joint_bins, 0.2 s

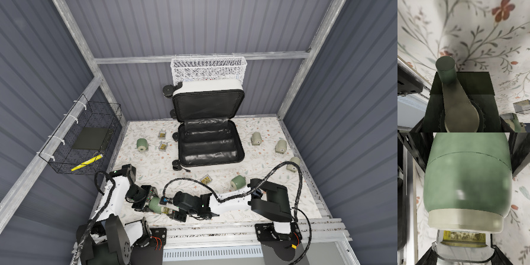R joints 78 113 63 6 0 -1, 105 186 46, 16 71 -68, 98 -19 3, 53. L joints 12 66 40 -76 25 -59, 122 260 81, -10 -45 -89, 97 -25 2, 62. Camera -124 49 873, 65 -1 -76, -4 -100 -2

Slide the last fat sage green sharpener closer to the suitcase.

128 131 133 126 128 128 116 126 129 129 128 127 125 142
